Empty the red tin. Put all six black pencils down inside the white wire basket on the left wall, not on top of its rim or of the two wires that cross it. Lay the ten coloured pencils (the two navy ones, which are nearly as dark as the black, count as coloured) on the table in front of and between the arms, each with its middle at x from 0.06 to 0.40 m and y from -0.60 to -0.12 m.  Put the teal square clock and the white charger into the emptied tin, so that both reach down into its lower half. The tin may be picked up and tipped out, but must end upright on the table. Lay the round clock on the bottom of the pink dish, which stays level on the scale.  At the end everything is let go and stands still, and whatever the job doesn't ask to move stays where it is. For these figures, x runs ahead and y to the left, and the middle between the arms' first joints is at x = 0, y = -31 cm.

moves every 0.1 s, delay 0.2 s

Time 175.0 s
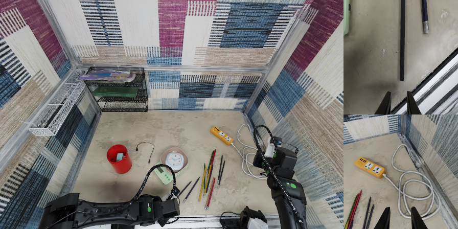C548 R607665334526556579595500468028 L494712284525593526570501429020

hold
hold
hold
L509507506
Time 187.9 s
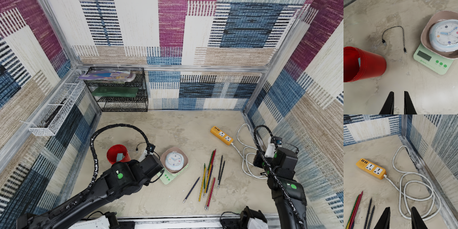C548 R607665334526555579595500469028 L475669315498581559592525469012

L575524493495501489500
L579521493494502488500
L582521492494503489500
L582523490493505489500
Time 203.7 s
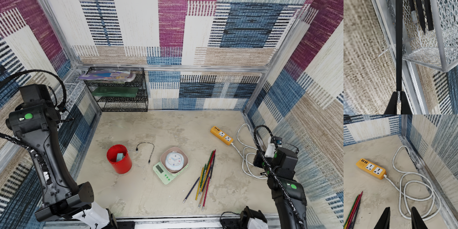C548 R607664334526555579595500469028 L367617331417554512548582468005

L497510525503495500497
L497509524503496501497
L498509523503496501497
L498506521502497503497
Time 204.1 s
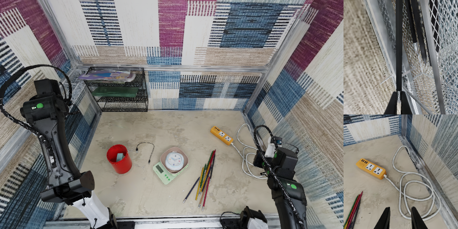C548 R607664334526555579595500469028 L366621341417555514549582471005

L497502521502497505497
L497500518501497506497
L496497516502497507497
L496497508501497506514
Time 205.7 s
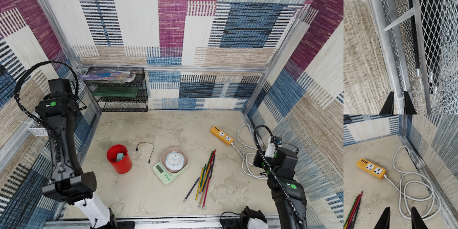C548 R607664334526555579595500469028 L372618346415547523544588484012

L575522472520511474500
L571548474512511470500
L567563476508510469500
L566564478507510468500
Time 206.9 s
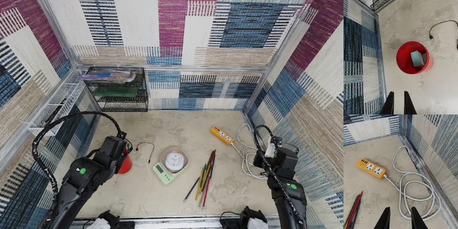C548 R607664334526555579595500469028 L441655321477574563588544481012

L568532494499497482500
L568531496497496485500
L568528498496496487500
L569526499496496488500
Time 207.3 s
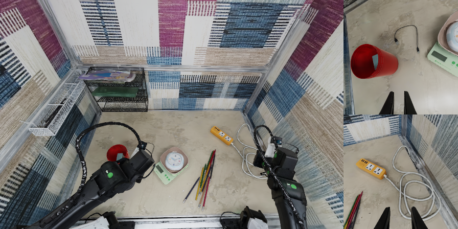C548 R607664334526555579595500469028 L465667317493579561592529475012

L570525499495497488500
L573522498495498487500
L577520498495499486500
L578520497494501486500
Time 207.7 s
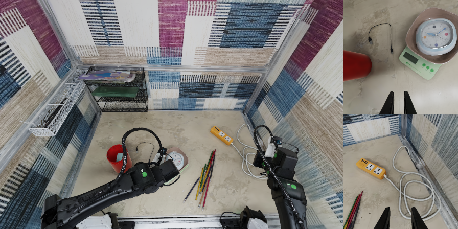C548 R607664334526555579595500469028 L489679317498582557594521473012

L578522496493502486500
L578523495492502487500
L579523495492503487500
L580523494491503488500
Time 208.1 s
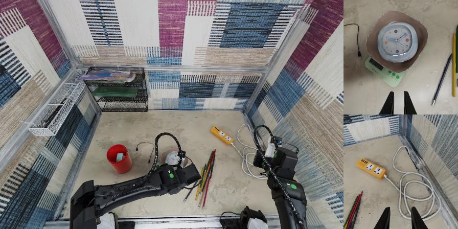C548 R607664334526555579595500469028 L513687316507585552595510470012

L577525494491503489500
L575527494490503490500
L566532496489503493500
L559537498488502496500
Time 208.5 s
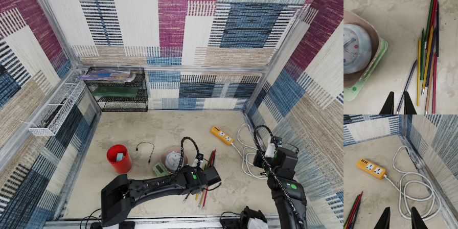C548 R607664334526555579595500469028 L534695315516587547595500468012

L548538500488502499505
L539538501488501501505
L525532500489501502505
L516526498491501504500
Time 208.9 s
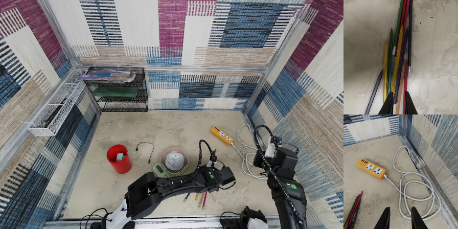C548 R607664334526555579595500469028 L554707317521590539594493467017

L504517497493501504500
L499511498494501504500
L495508498495501504500
L495507499496500503500
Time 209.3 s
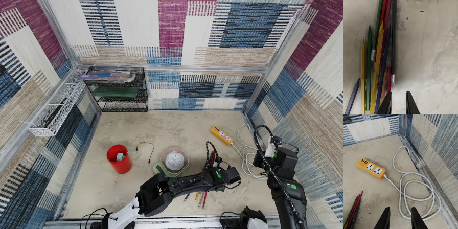C548 R607664334526555579595500469028 L557711316520591535594492466018

L496508499496500503500
L495508499496500503500
L496508500497500503500
L497506499498500502500
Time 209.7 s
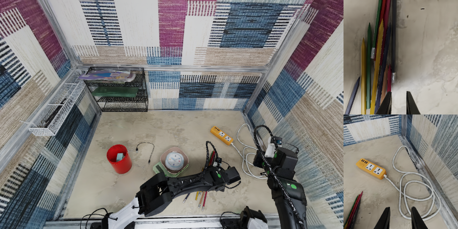C548 R607664334526555579595500469028 L557711316520592534594492466018

L499503499
hold
hold
hold
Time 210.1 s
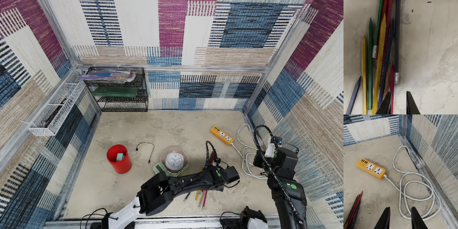C548 R607664334526555579595500469028 L556713316518593532594494467018

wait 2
L503506495500500501500
L506513490501501502500
L506516489501500503500
L505516488502500503500
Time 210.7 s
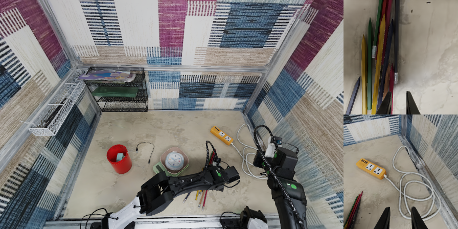C548 R607664334526555579595500469028 L557715315517593531594494467018

L504508492502500502500
L502501498
L501499503503499500500
L499503503503499500500
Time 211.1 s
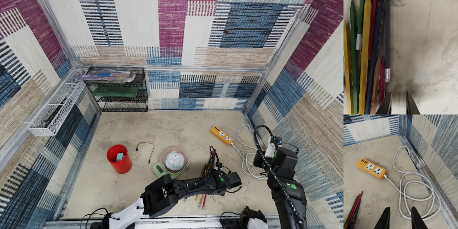C548 R607664334526555579595500469028 L558719312516594530594496465018

L498507503503499501500
L498510503503499501500
L498509502
L497509502
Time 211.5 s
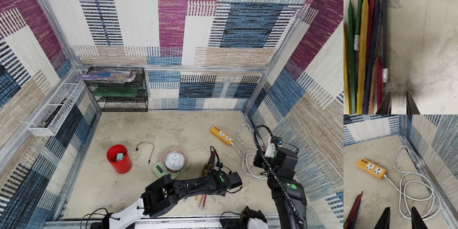C548 R607664334526555579595500469028 L559718312516594531594495466018

L494508503
L492507504
L490507504
L490503504
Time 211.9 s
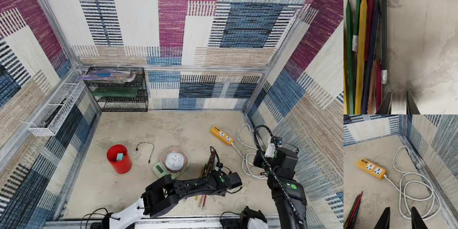C548 R607664334526555579595500469028 L558720312516594531594496466018

L490499506
L488499506
L488499506
L489499506
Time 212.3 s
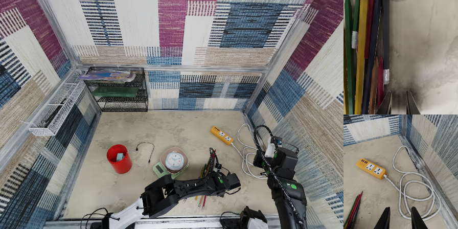C548 R607664334526555579595500469028 L558721312517593531594495466018

L488500506
L488500506501499502500
L489500506501499503500
L491500505501499503500
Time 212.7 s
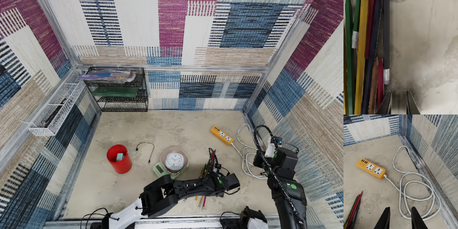C548 R607664334526555579595500469028 L557721312518593532594494466018

L493499503
L495499500
L497499499
L497500499
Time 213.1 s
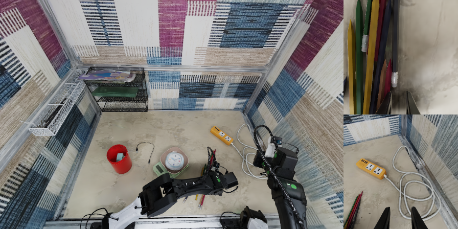C548 R607664334526555579595500469028 L555721314516593533594496467018

L498499499
L499499499
hold
hold
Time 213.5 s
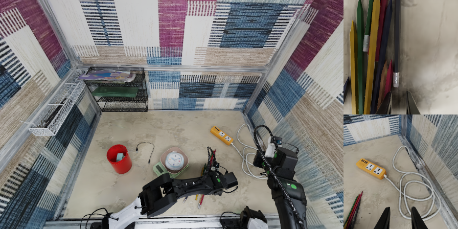C548 R607664334526555579595500469028 L555721314515593533594496467018

hold
L499499499495500501500
L499500500490500502500
L499500500486500503500
L504501501485500501500
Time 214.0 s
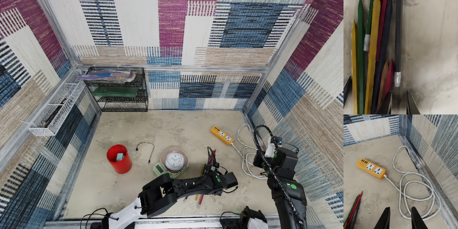C548 R607664334526555579595500469028 L553721313512594531594499467018

L506506498486501501500
L505511493487502501500
L507512491491502501500
L509510492494502499500
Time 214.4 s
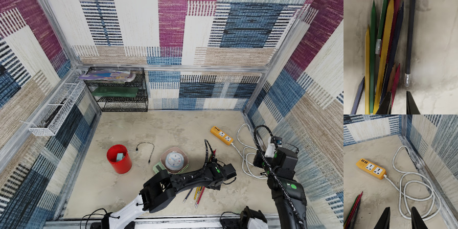C548 R607664334526555579595500469028 L552718316509597520595498469018

L512507499496502498500
L515506504497501497500
L517506509498501496500
L516508511498501496500
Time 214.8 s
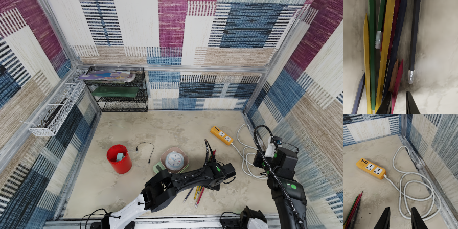C548 R607664334526555579595500469028 L551719315507598517595499468018

L515508511498501497500
L515508511498501497500
L516508510498501497500
L515508509497501497500
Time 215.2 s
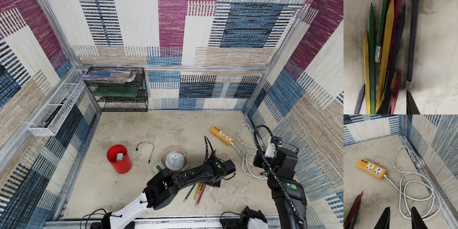C548 R607664334526555579595500469028 L553719319508598517595498468018

L514508509497501498500
L513508508497501498500
L511509504498501498500
L509509500498501498500
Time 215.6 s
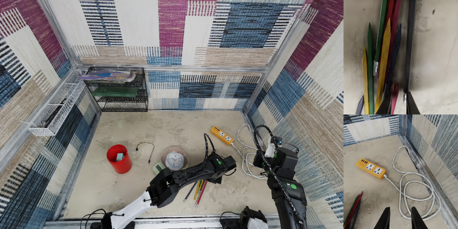C548 R607664334526555579595500469028 L555719324508598517595497468018

L508509497503501496500
L509509496508501494500
L510506496511501492500
L513506499513501492500
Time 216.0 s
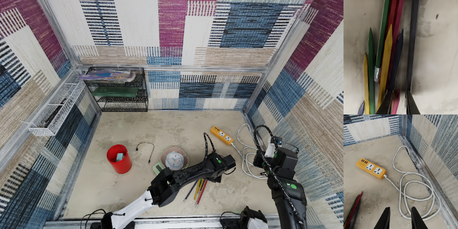C548 R607664334526555579595500469028 L554720324509598519595497468018

L516504500512501492500
L519501502510500490500
L519501502507500491500
L519501502504500491500
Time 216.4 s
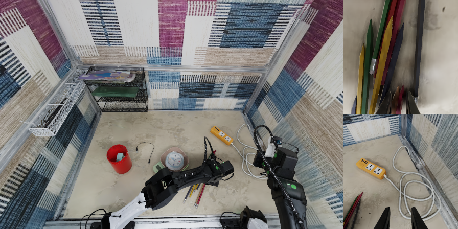C548 R607664334526555579595500469028 L552721323509595529594501467018

L519501501503500492482
L519501501502500493482
L518501500501500493491
L516501499500500494492
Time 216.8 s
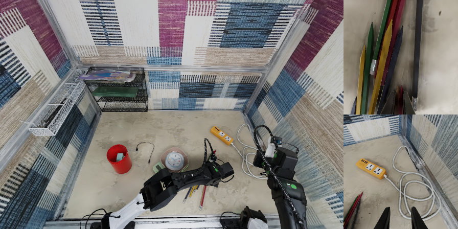C548 R607664334526555579595500469028 L552721323511594532594500467010

L513502499500500495492
L509503499500500497492
L506503499
L502504500
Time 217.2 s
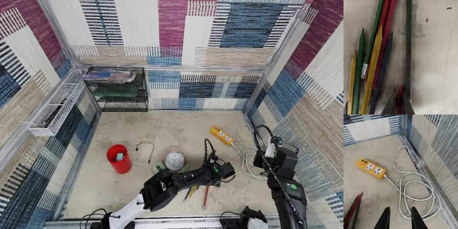C548 R607664334526555579595500469028 L556720323516593532594495466009

L501503500
L500502501
hold
hold
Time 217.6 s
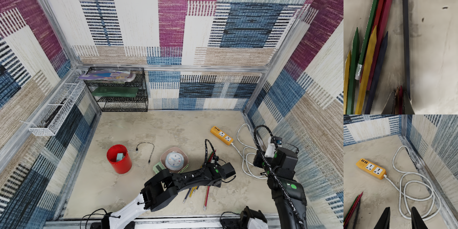C548 R607664334526555579595500469028 L556721323517593532594495466009

hold
L499501501
hold
L496499501
L494497500
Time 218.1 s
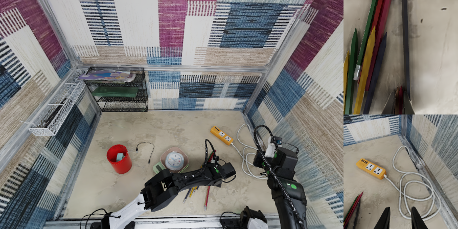C548 R607664334526555579595500469028 L557721323517593532594494467009

L491498501
L488498502
L485498503
L483499502
L484499501
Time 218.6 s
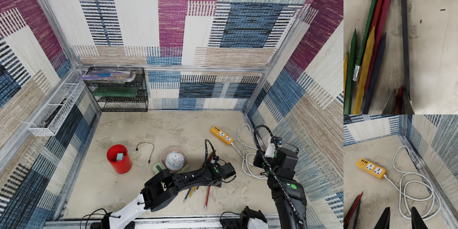C548 R607664334526555579595500469028 L557721323518593533594493467009

L484499501499500503493
L484499501499500504514
L484499501499500504508
L484499501499500504505
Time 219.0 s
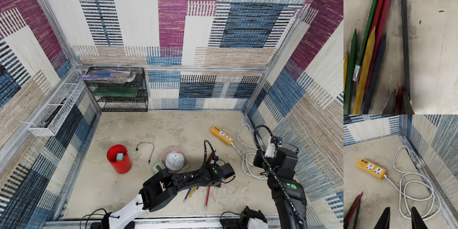C548 R607664334526555579595500469028 L557721323520592533594491467014

L482500500498500505500
L483499500498501505500
L483499500498501505500
L483499500498501505500
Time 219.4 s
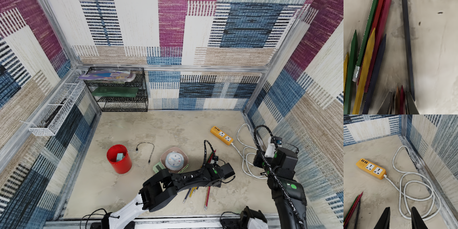C548 R607664334526555579595500469028 L557721323520592534594491467016

L484494499498500505500
L487487498498500504500
L493482495498500503500
L499478492
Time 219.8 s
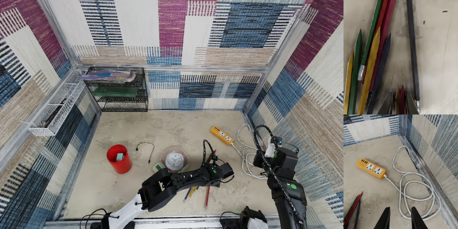C548 R607664334526555579595500469028 L555721324518593533594494467016

L509476488
L519475485501501497500
L525477485502500495500
L525485483501500496500
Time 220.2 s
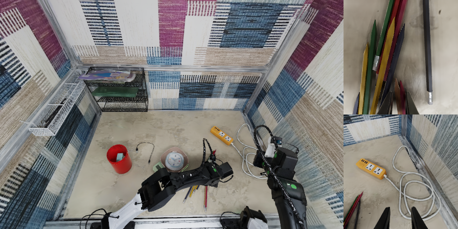C548 R607664334526555579595500469028 L552718322513594531594498467016

L518494488
L511499494
L507499498
L509496500502499497500
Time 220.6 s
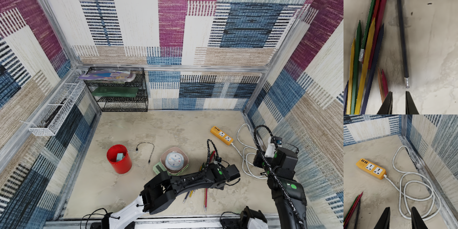C548 R607664334526555579595500469028 L557715317515594531594497465016

L510496500502499497500
L511496500502499497500
L510496501502499497500
L507497501502500497500
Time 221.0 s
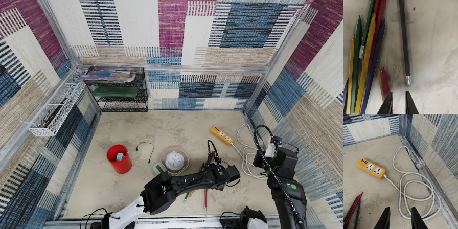C548 R607664334526555579595500469028 L557715317514594531594497466016

L504498500
L504498499
L502499499
hold
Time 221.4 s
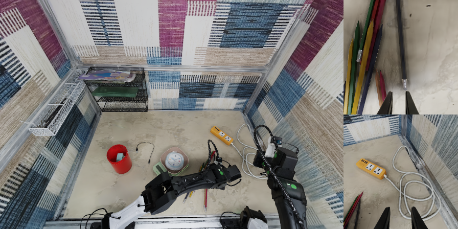C548 R607664334526555579595500469028 L558714318516593532594496467016

hold
hold
L499498500
L500497500
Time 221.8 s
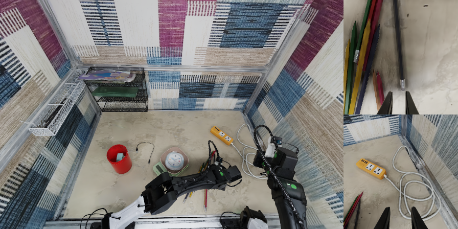C548 R607664334526555579595500469028 L559715318516593532594495467016

L500496500
L500497500
L500497500
L500497500
L500497500
L500497500
L500497500
L500497500
L500497500
L504500505500496500506
L508504510500492500506
L510506512500491500500
L506518511499490502500
